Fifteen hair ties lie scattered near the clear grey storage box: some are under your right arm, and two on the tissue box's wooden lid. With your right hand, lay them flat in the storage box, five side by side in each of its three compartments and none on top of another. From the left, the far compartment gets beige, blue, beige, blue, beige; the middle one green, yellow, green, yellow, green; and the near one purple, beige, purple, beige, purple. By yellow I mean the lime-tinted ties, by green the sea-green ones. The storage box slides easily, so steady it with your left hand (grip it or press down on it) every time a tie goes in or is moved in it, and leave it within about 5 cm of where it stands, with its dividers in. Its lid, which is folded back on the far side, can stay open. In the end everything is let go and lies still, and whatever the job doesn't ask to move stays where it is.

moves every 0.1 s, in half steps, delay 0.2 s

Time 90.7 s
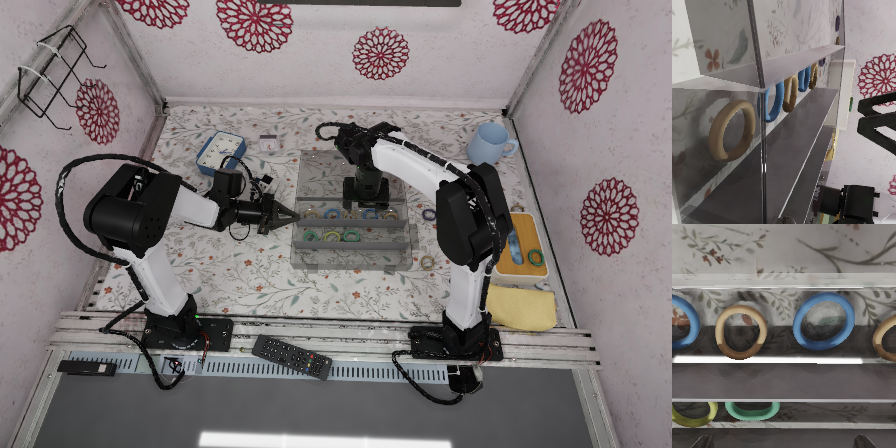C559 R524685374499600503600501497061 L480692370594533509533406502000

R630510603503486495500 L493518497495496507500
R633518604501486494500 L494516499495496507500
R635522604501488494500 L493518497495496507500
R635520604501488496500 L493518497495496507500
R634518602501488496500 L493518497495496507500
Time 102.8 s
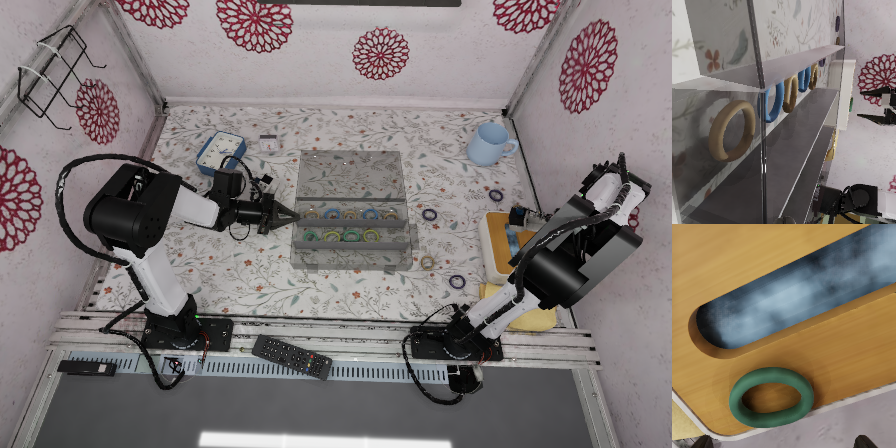C559 R624683343502600499545500589062 L480692370594533509533406502000

R493500497 L493518497495496507500
R493500497 L494518499495496507500
R493500497 L493518497495496507500
R495500497 L493518497495496507500
R495500497 L493518497495496507500
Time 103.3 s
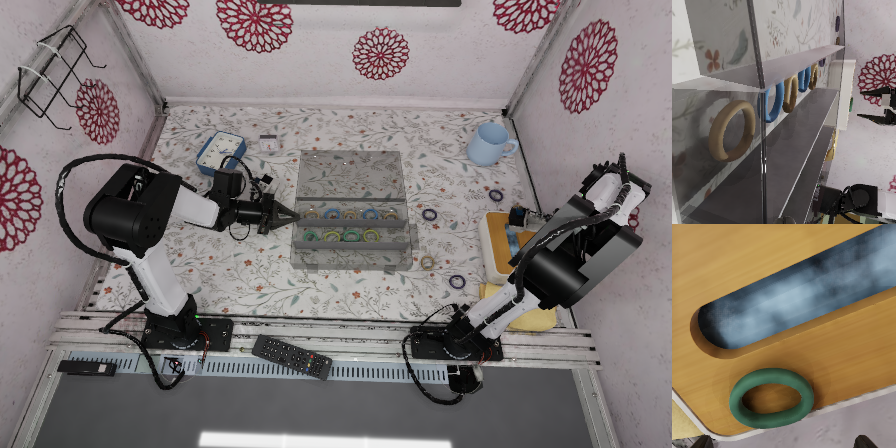C559 R624683343502600500544500590062 L480692370594533509533406502000

L494518499495496507500
L494518499495496507500
L493518497495496507500
L493518497495496507500
L493518497495496507500
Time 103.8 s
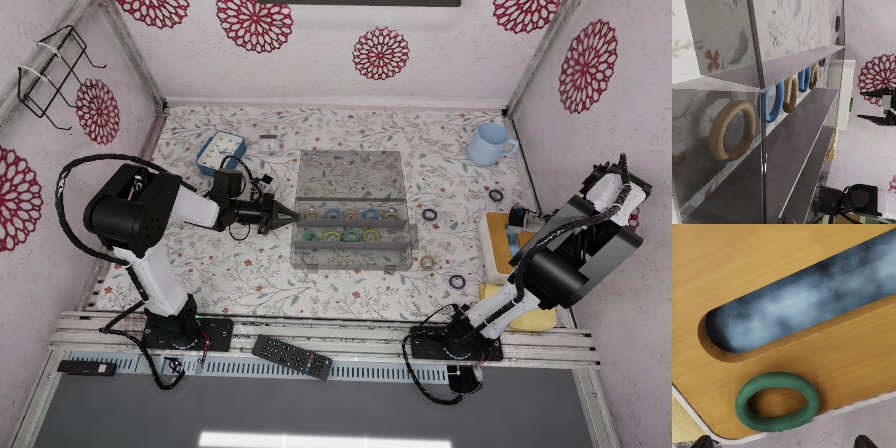C559 R623684342500600499544500590062 L480692370594533509533406502000

R500512502 L494518499495496507500
R499526504 L494516499495496507500
R501532506 L493518497495496507500
R506532511 L493518497495496507500
R511534514504502497493 L493518497495496507500
R511538514505502495493 L493518497495496507500
R511528512505502495471 L494518499495496507500
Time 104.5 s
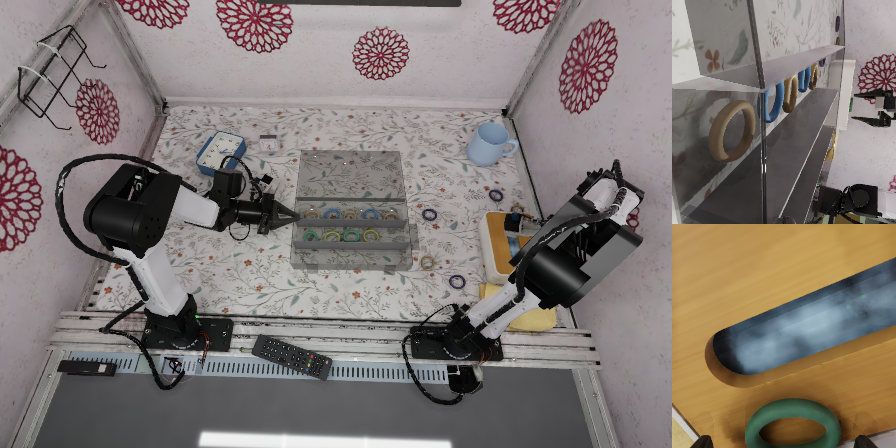C559 R622688341498600498544503590060 L480692370594533509533406502000

R511522512503500495475 L493518497495496507500
R507518503500500498486 L493518497495496507500
R504518501498500498490 L494518499495496507500
R504488501498502498490 L493518497495496507500
R502458502498500498490 L493518497495496507500
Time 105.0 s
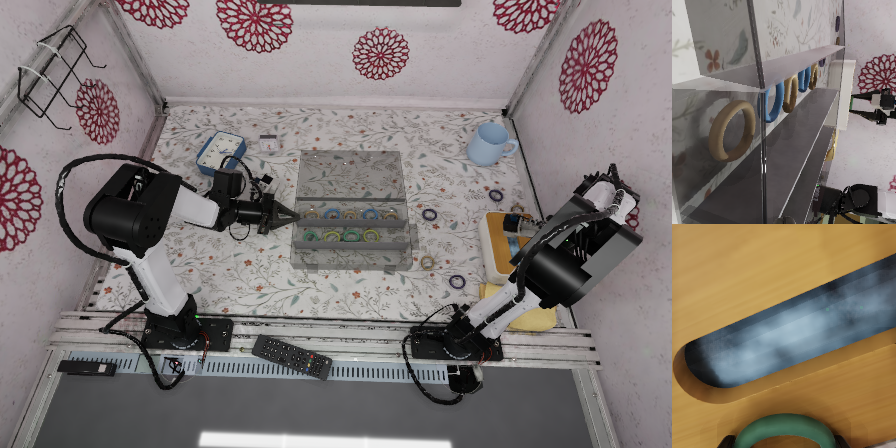C559 R623690343500600501544499590040 L480692370594533509533406502000

R483428505498506498490 L493518497495496507500
R463404511499510496490 L494518499495496507500
R414418521501526494490 L493518497495496507500
R374436523501540494490 L493518497495496507500
R350462523501558494490 L493518497495496507500
R345484518501574494490 L493518497495496507500
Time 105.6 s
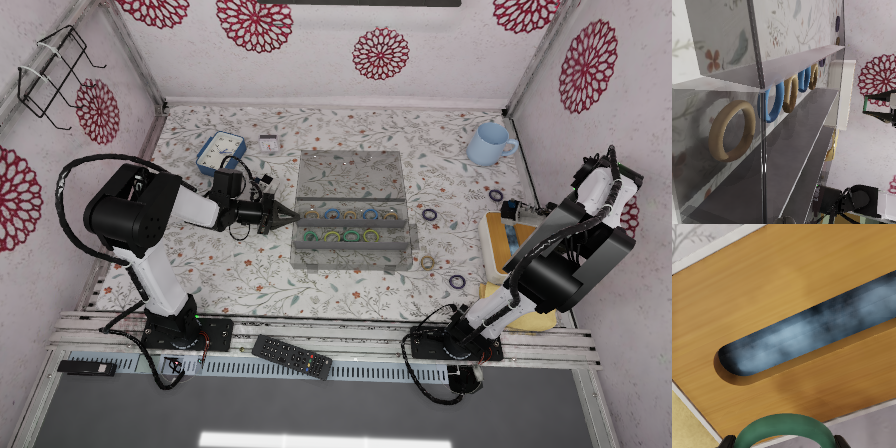C559 R615679346500600501547499588040 L480692370594533509533406502000

R349494522500588492490 L494518499495496507500
R354494527504598489490 L494516499495496507500
R358492532507606486490 L494518499495496507500
R359494532509610486490 L493518497495496507500
R358492534512608487490 L493518497495496507500
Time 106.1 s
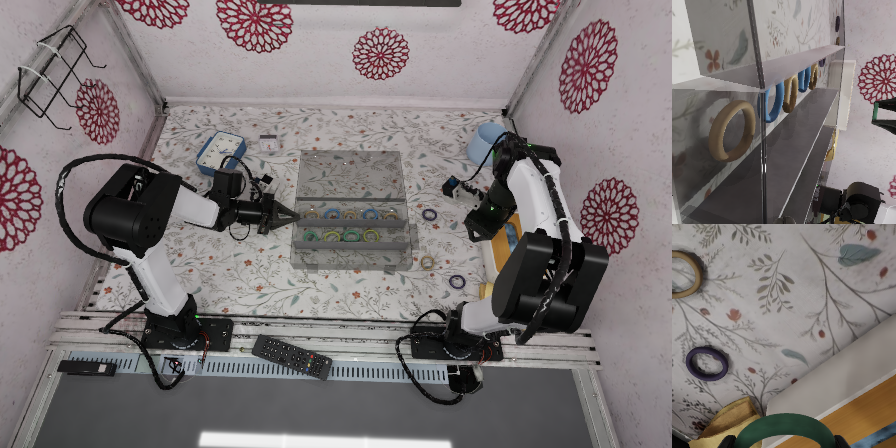C559 R581676352504600500572498569040 L480692370594533509533406502000

R356492543512606487490 L493518497495496507500
R359494552516596487490 L493518497495496507500
R368500553516588489490 L493518497495496507500
R405518545515568491490 L493518497495496507500
R437534541513552493490 L494516499495496507500
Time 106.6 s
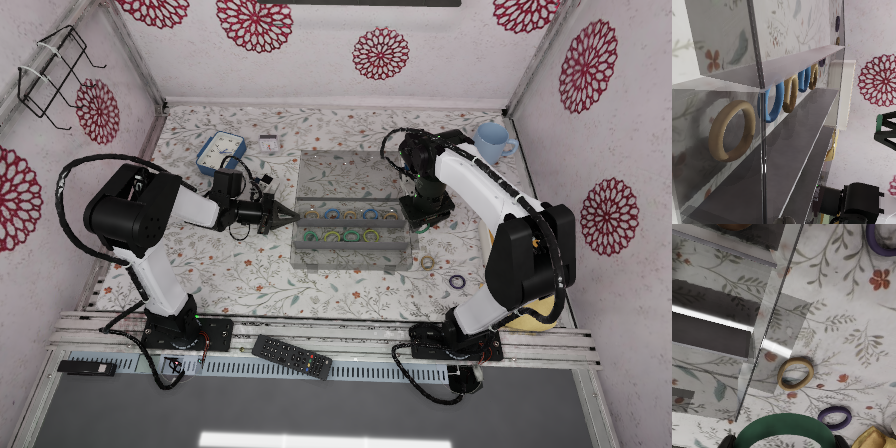C559 R550677356510599496596492527040 L480692370594533509533406502000

R469536537513534495490 L494516499495496507500
R481534538516522497490 L493518497495496507500
R485532536516512499490 L493518497495496507500
R488536531514506499490 L494518499495496507500
R489526527512502498490 L494516499495496507500
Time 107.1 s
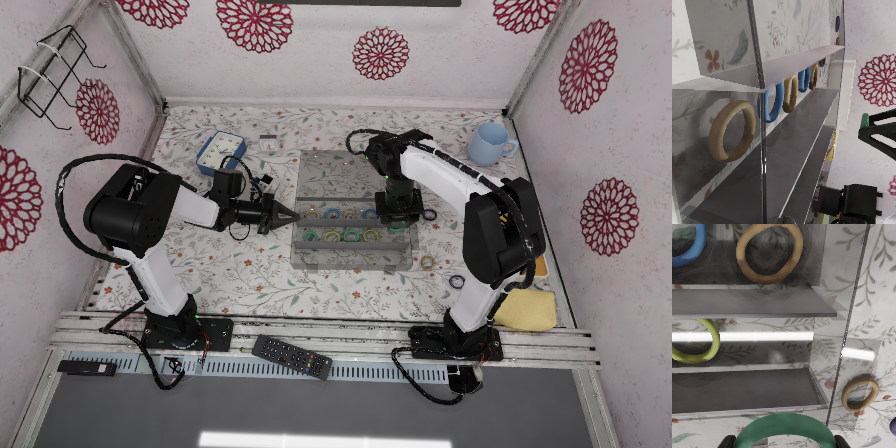C559 R541684360512599494599488503040 L480692370594533509533406502000

R491516524512502498490 L493516497495496507500
R491506524512502498490 L493518497495496507500
R492504520512500498490 L493518497495496507500
R493502518509500496490 L493518497495496507500
R495502517509500496490 L494518499495496507500
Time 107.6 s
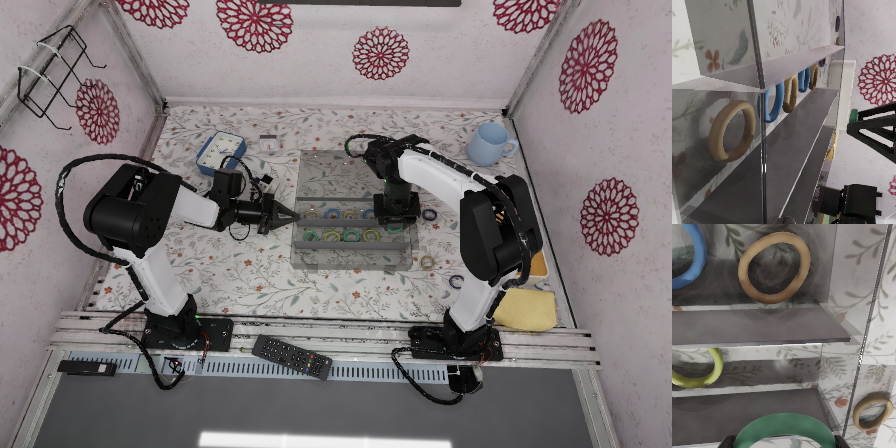C559 R540687361511599495599489501040 L480692370594533509533406502000

R497502515507500496490 L493518497495496507500
R498502513506502499490 L493518497495496507500
R500500508 L493518497495496507500
R499498504 L493518497495496507500
L493518497495496507500
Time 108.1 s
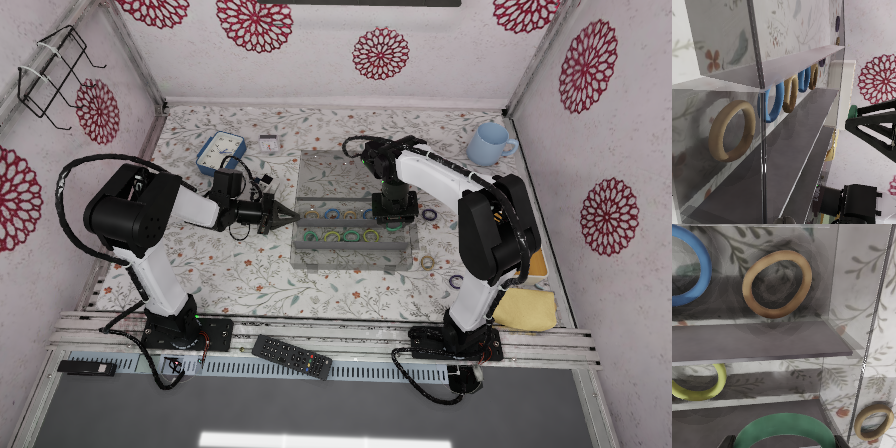C559 R540688363513599499599487500040 L480692370594533509533406502000

L493518497495496507500
L493518497495496507500
R500520502 L494518499495496507500
R501542506 L493518497495496507500
R503562504 L493518497495496507500
R507572503 L494518499495496507500
R507560505 L493518497495496507500
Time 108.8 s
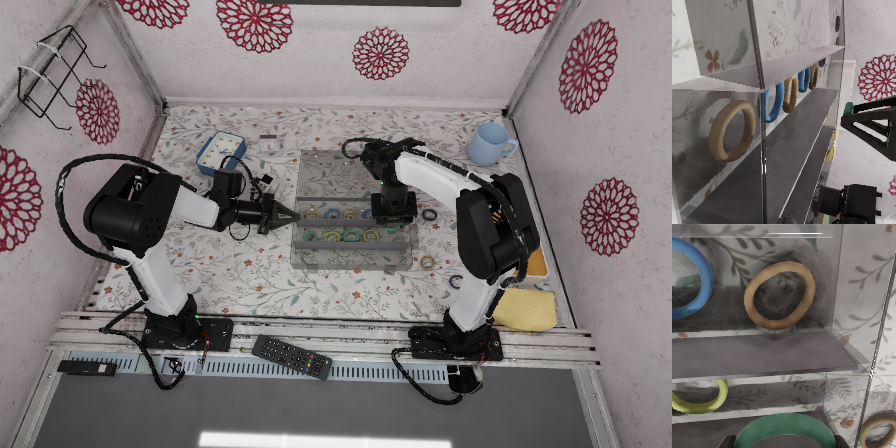C559 R539691364513599499599487500040 L480692370594533509533406502000

R504546509 L493518497495496507500
R502532510 L494518499495496507500
R503528506 L493518497495496507500
R505520503502498502514 L493518497495496507500
R506514499500498500509 L494518499495496507500
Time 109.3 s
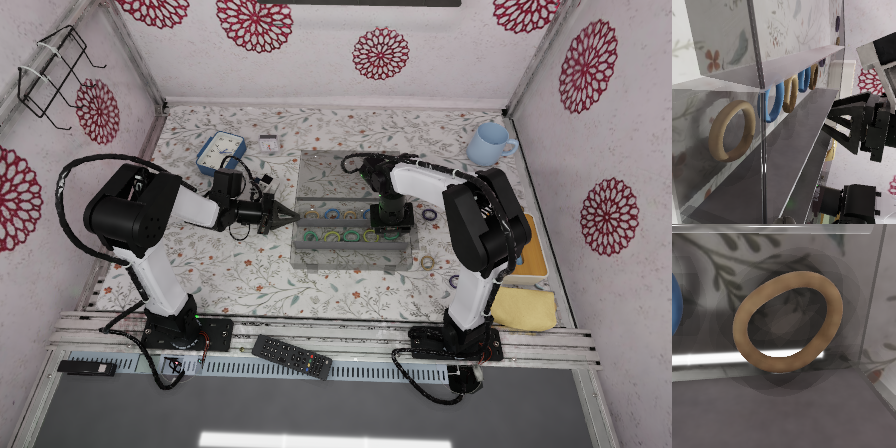C559 R540701364513599499599487500040 L480692370594533509533406502000

R504506501500498500505 L493518497495496507500
R506504499 L493518497495496507500
R504470497 L493518497495496507500
R500438498 L494518499495496507500
R515408483498498500511 L494518499495496507500
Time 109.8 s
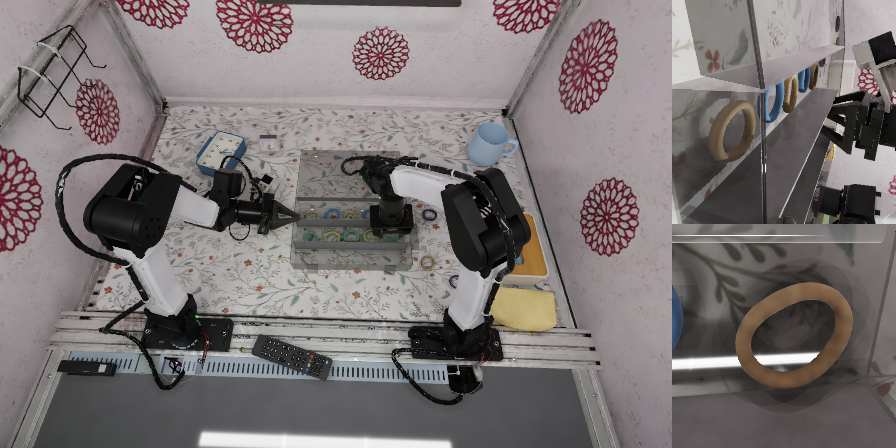C559 R540702364512599500599488499048 L480692370594533509533406502000

R531386469501498504511 L493518497495496507500
R576406428499498506507 L493518497495496507500
R611430401498500509500 L494518499495496507500
R635468378494500511500 L494518499495496507500
R636488371493496514500 L494518499495496507500
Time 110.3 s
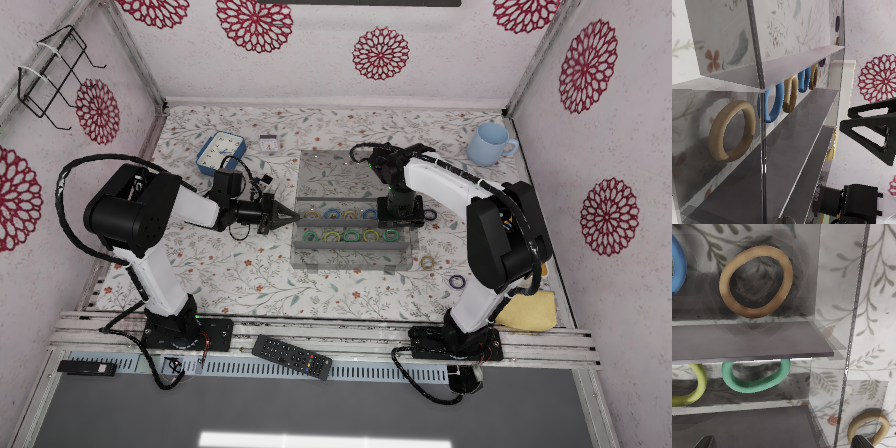C559 R548687358510599503599490498059 L480692370594533509533406502000

R622498382495490515500 L493518497495496507500
R613502390497486517500 L493518497495496507500
R580526419497482515500 L493516497495496507500
R550548445496480513500 L494516499495496507500
R515556475496476509500 L494518499495496507500
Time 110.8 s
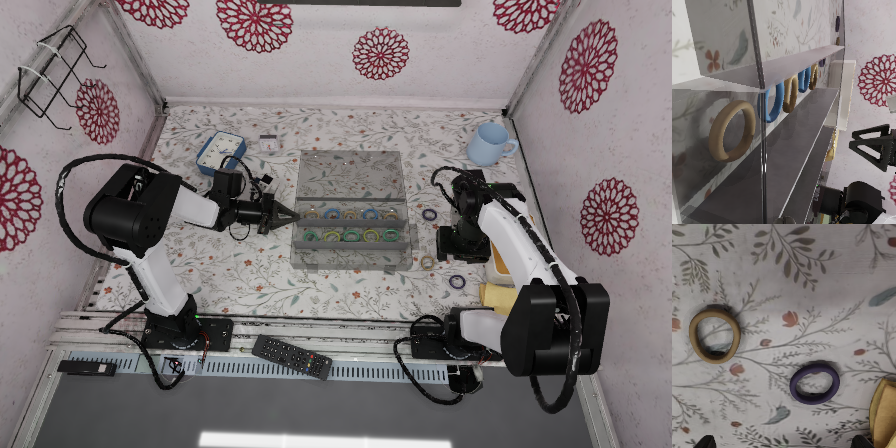C559 R575686337506600501599495490059 L480692370594533509533406502000

R500548502504480507500 L493518497495496507500
R495540517507486507500 L493518497495496507500
R496538521509492506500 L493518497495496507500
R495526515507494507500 L494518499495496507500
R494512513507496505500 L494518499495496507500
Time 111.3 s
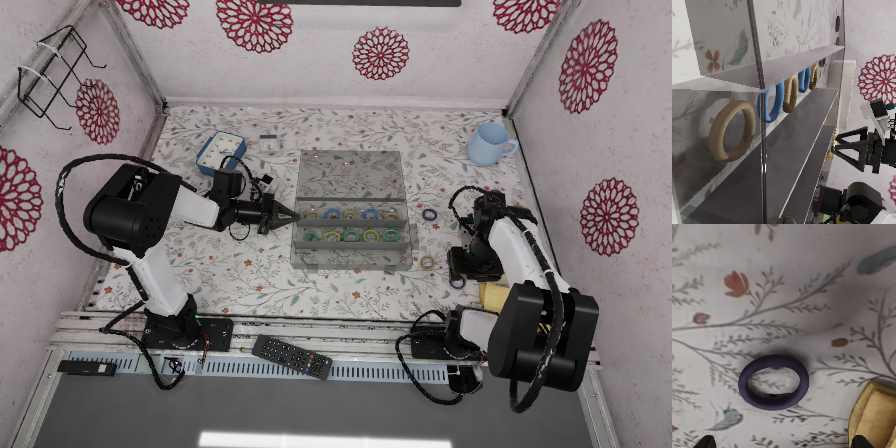C559 R580696331503600496600497498059 L480692370594533509533406502000

R494502511507498505500 L493518497495496507500
R493500505505498505500 L493518497495496507500
R493500504503498506500 L494518499495496507500
R492500502503498506500 L494516499495496507500
R494500501503498506500 L493518497495496507500
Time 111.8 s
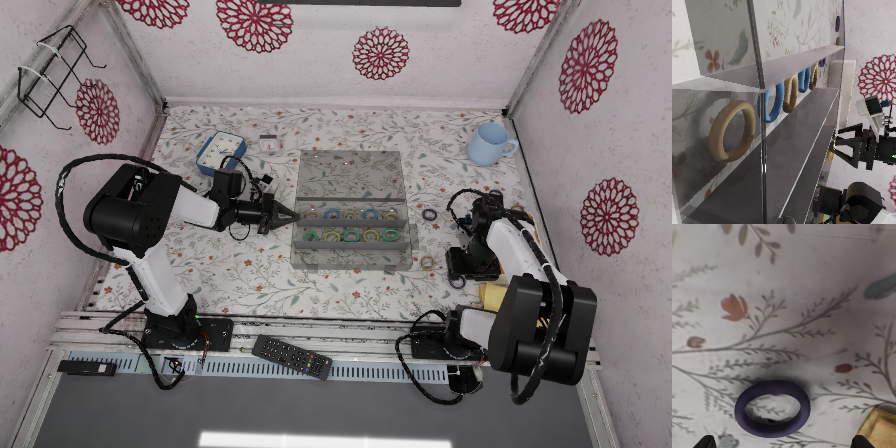C559 R580698333503600498600497499059 L480692370594533509533406502000

R496500499 L493518497495496507500
L493518497495496507500
L493518497495496507500
L494518499495496507500
L493516497495496507500
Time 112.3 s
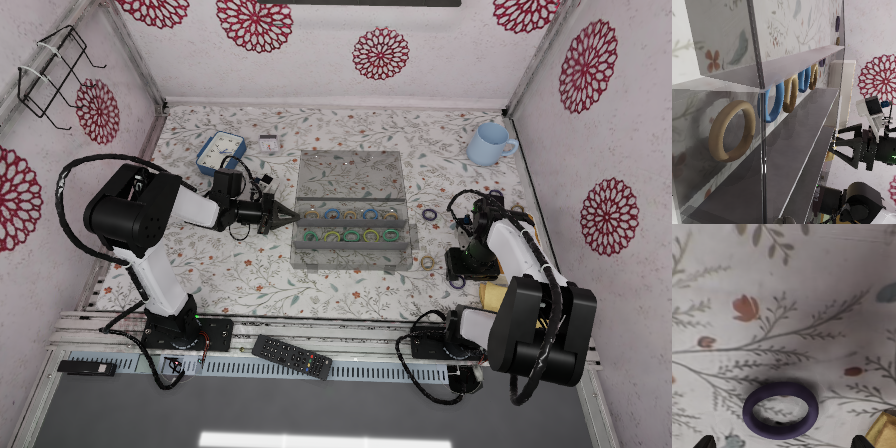C559 R579699333501600499600499500059 L480692370594533509533406502000

L493518497495496507500
L493518497495496507500
R500514502 L493518497495496507500
R501526504 L493516497495496507500
R501532504 L491518498495496507500
R501532506 L493518497495496507500
R502532510502502498493 L493516497495496507500
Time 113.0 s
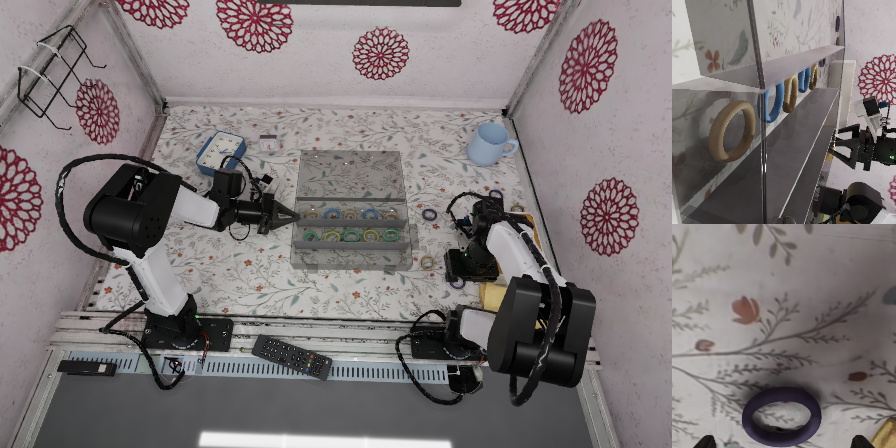C559 R579701333500600499600500500059 L480692370594533509533406502000

R502534510502502498493 L493518497495498507500
R502526508502502498470 L493518497495496507500
R500500500500500500474 L493518497495498507500
R500500500500500500486 L493518497495498507500
R500490498498500500489 L493518497495498507500
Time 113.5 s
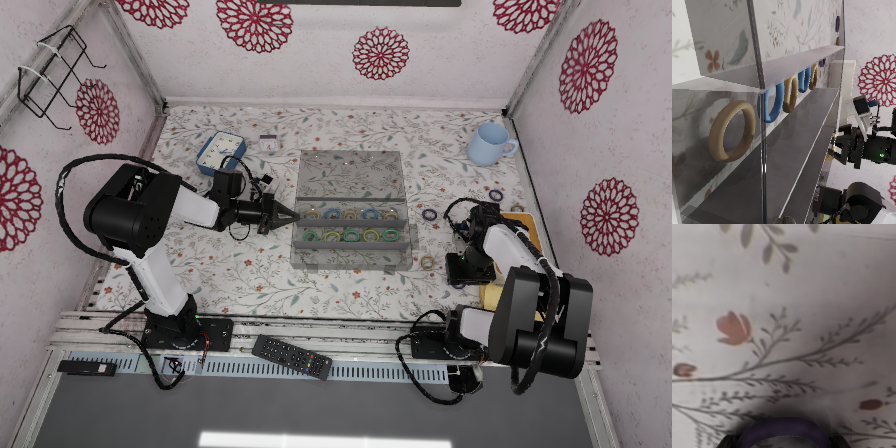C559 R579705333501600499600499500040 L480692370594533509533406502000

R500490498500500500490 L495518497495498507500
R500490500500500500490 L495518497495498507500
R500492502 L495518497495498507500
R500494502 L493518497495498507500
R500494502 L493518497495498507500
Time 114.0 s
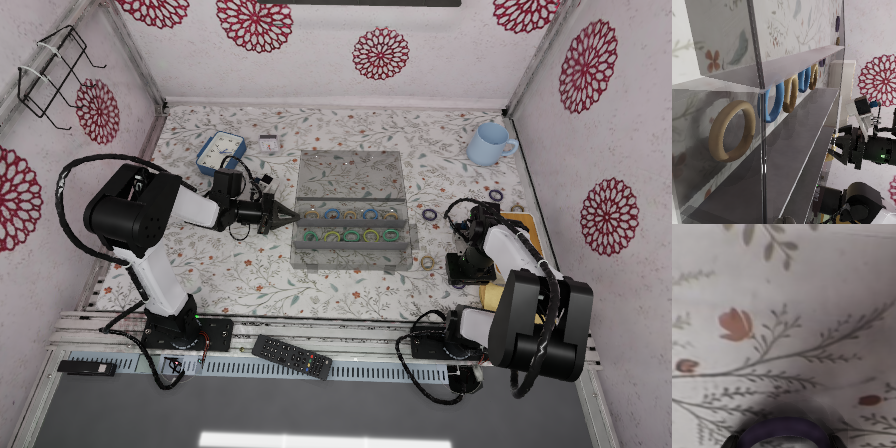C559 R579704332501600500600499500038 L480692370594533509533406502000

R500464502 L493516497495498507500
R500436502 L495518497495498507500
R499392504 L495518497495498507500
R496370499 L495516497495498507500
R467380490493500504490 L493518497495498507500
R438402484489500506490 L493518497495498507500
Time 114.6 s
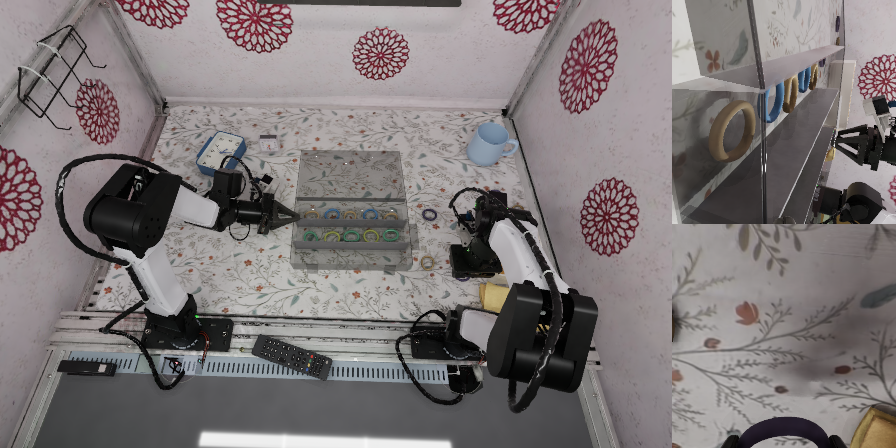C559 R580693335502600503600498500038 L480692370594533509533406502000

R391442483485502509490 L493518497495498507500
R362468491485506509490 L495518497495498507500
R347488502489514508490 L495518497495498507500
R345496512492522510490 L495518497495498507500
R343496523498526509490 L493518497495498507500
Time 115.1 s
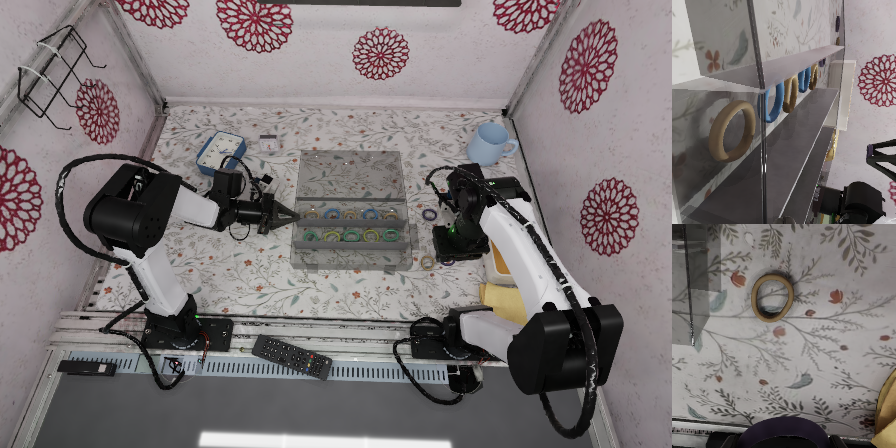C559 R562677336498600501599502510038 L480692370594533509533406502000

R338496534502526510490 L493518497495498507500
R332496539504524511490 L493518497495498507500
R330498540507522513490 L495516497495498507500
R330498538507520513490 L495518497495498507500
R330498536504518511490 L495518497495498507500
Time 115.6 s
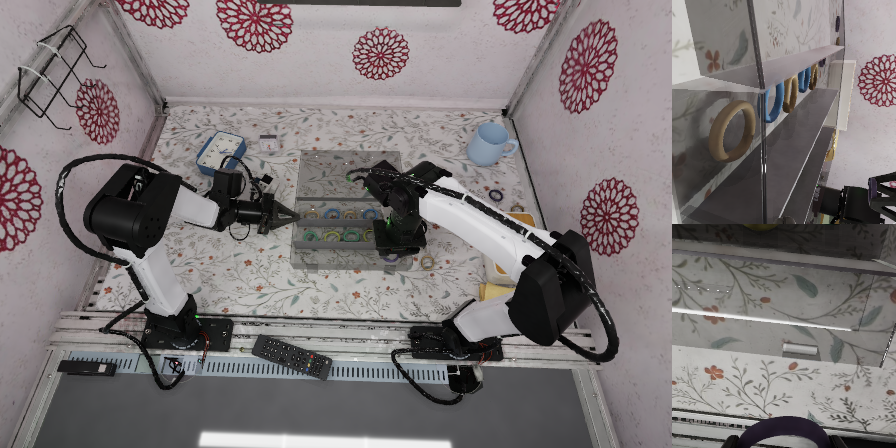C559 R531677338495600497600506508038 L480692370594533509533406502000

R334500535504516509490 L493518497495498507500
R339504532504514509490 L493518497495498507500
R374516525503512506490 L493518497495498507500
R404528519503510504490 L495518497495498507500
R444538515500508502490 L495518497495498507500
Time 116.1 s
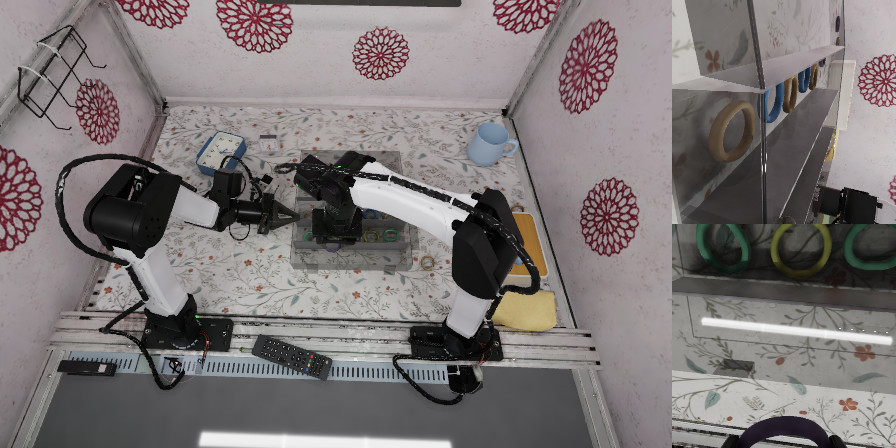C559 R499677344489599498599511504038 L480692370594533509533406502000

R466540513502506502490 L495518497495498507500
R476540511 L493518497495498507500
R477544509 L493518497495498507500
R485542505 L493518497495498507500
R488534502 L495518497495498507500
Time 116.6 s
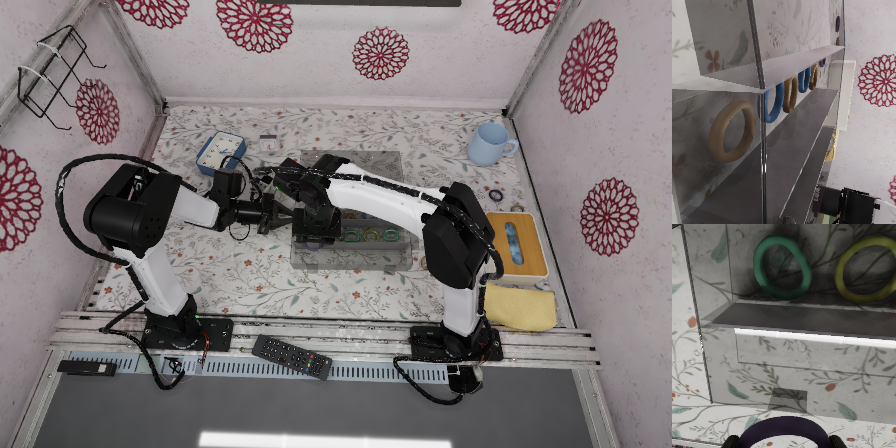C559 R490682346487599499599513501038 L480692370594533509533406502000

R490524500 L495518497495498507500
R492520500 L495516497495498507500
R492520500 L493518497495498507500
R493520497 L493518497495498507500
R495518497 L493518497495498507500
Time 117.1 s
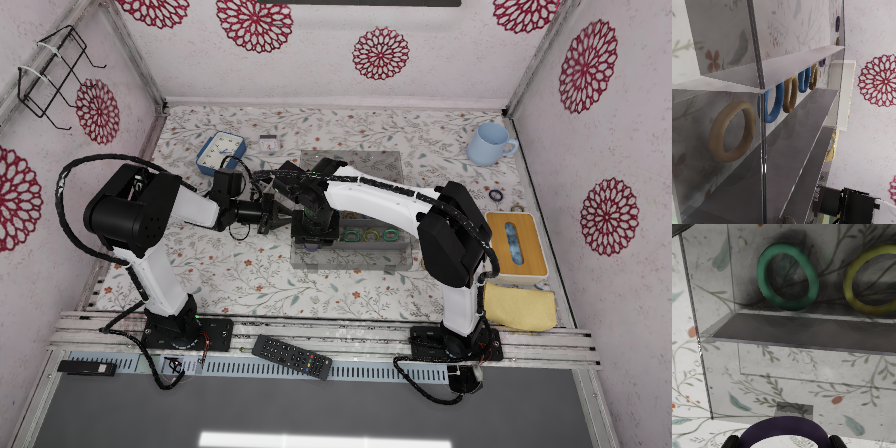C559 R489684347486599499599514501038 L480692370594533509533406502000

R498514498 L495518497495498507500
R500506502 L495518497495498507500
R501500504 L495516497495498507500
R503500504 L493516497495498507500
L493518497495498507500
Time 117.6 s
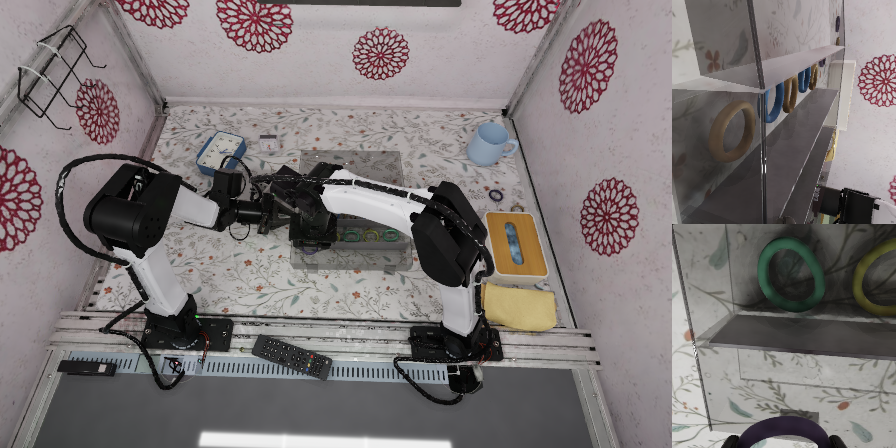C559 R488687346487599499599513500038 L480692370594533509533406502000

L493518497495498507500
L495518497495498507500
R494520503 L495518497495498507500
R489542506 L495518497495498507500
R485564507 L493518497495498507500
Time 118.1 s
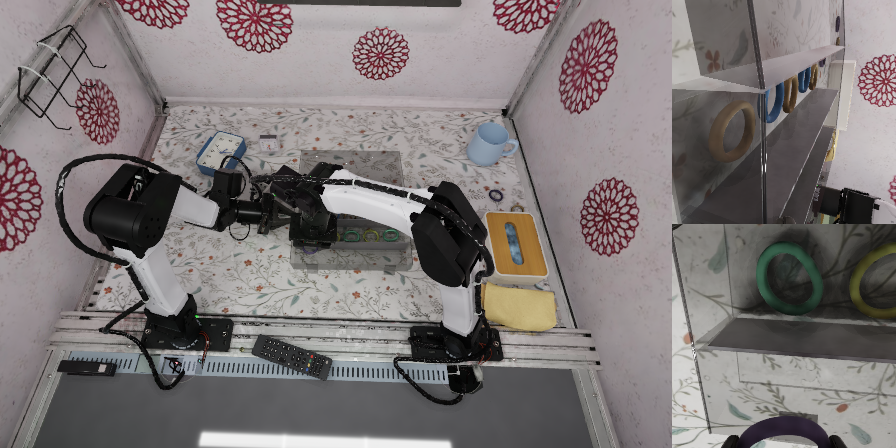C559 R488687347487599499599513500038 L480692370594533509533406502000

R485572507 L493518497495498507500
R483558505 L493518497495498507500
R481540506 L495516497495498507500
R483526505 L495518497495498507500
R489520504 L495518497495498507500
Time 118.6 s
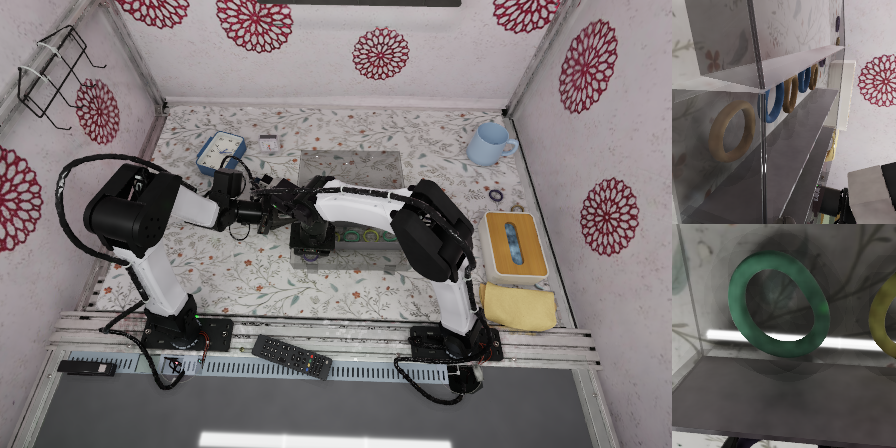C559 R488699347490599498599510500038 L480692370594533509533406502000

R494514501500500502514 L493518497495498507500
R494510501500500500509 L493518497495498507500
R494504501500500500505 L493516497495498507500
R496498501 L495518497495498507500
R498468500 L495518497495498507500
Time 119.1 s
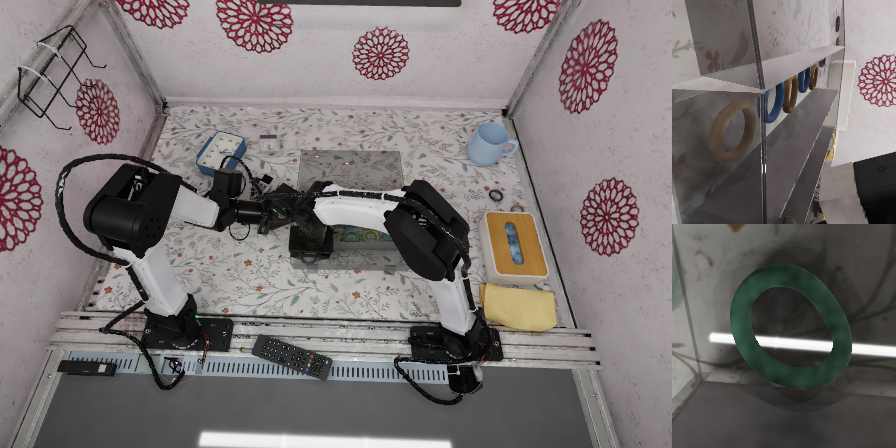C559 R487703348489599499599511500046 L480692370594533509533406502000

R502438500 L495518497495498507500
R515396501500494502515 L493518497495498507500
R525362501503486504515 L493516497495498507500
R569362499505468503509 L493518497495498507500
R611380494504454501500 L495518497495498507500
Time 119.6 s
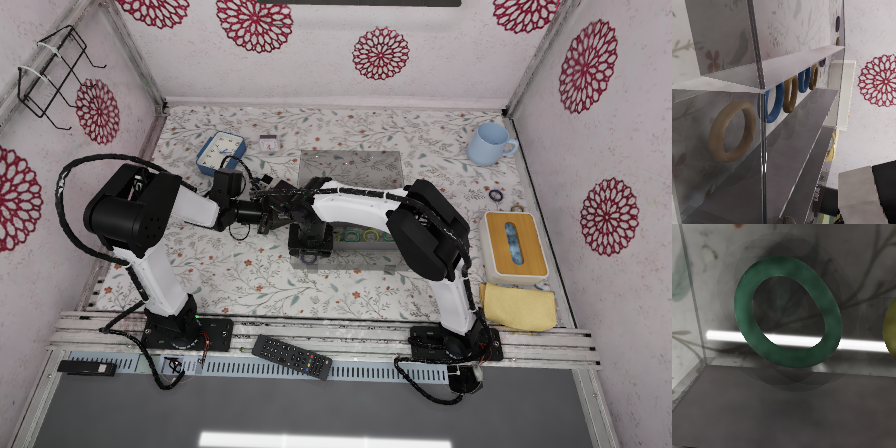C559 R487698347490599498600510501056 L480692370594533509533406502000

R653422490503436495500 L495518497495498507500
R674462482502422489500 L495518497495498507500
R675482478502408489500 L493518497495498507500
R667486479504400491500 L493518497495498507500
R662482484507394495500 L493518497495498507500
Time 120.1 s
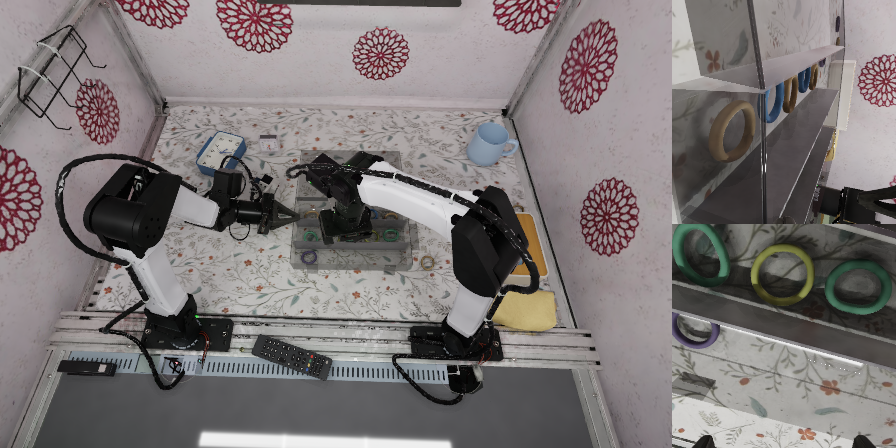C559 R510682347492600498596508528060 L480692370594533509533406502000

R660482487507390496500 L495518497495498507500
R658484485507394495500 L495518497495498507500
R656488484505398495500 L495518497495498507500
R629514485505408495500 L493516497495498507500
R606540487503418495500 L493518497495498507500
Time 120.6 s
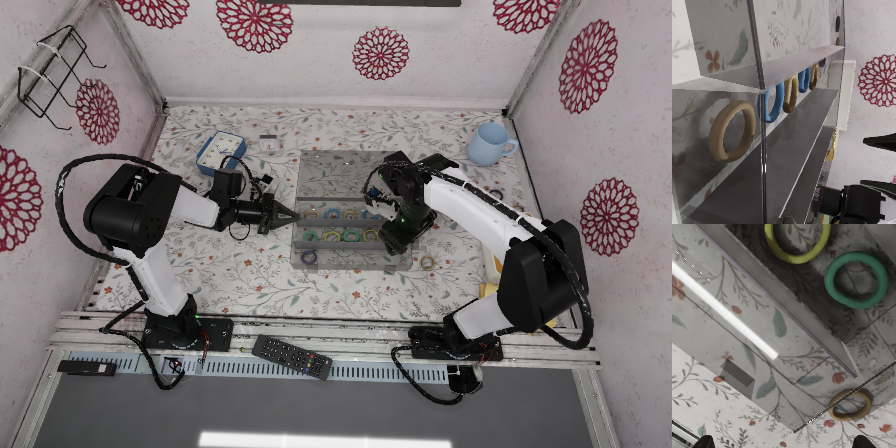C559 R543681346498600499569502573060 L480692370594533509533406502000

R560560494502434498500 L493518497495498507500
R528566507504450501500 L495516497495498507500
R505552517509466504500 L495516497495498507500
R498542521507480505500 L495518497495498507500
R496534519507488507500 L493516497495498507500
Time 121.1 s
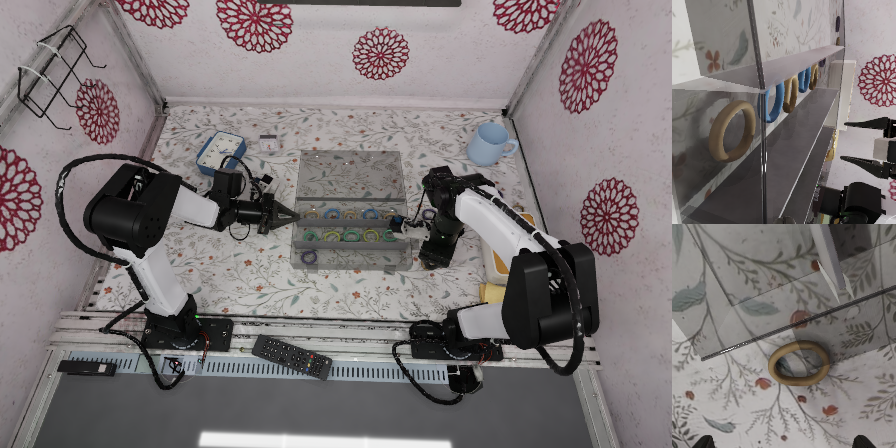C559 R561691343504600497538501593060 L480692370594533509533406502000

R495532517505494505500 L493518497495498507500
R496522509505496505500 L493518497495498507500
R496510509503498506500 L495518497495498507500
R497500507503498506500 L495518497495498507500
R496496503 L495516497495498507500
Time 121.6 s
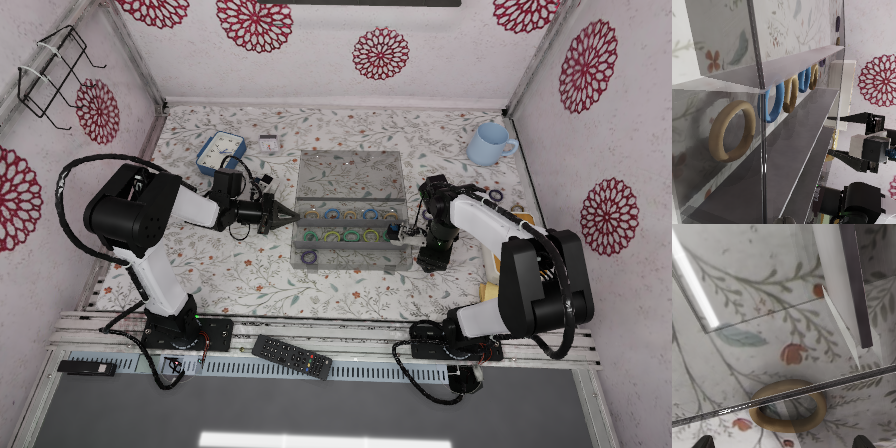C559 R561699345503600499532500595060 L480692370594533509533406502000

R498496498 L493518497495498507500
R498496498 L493518497495498507500
R498496498 L493516497495498507500
R495496497 L495518497495498507500
R495496497 L495516497495498507500
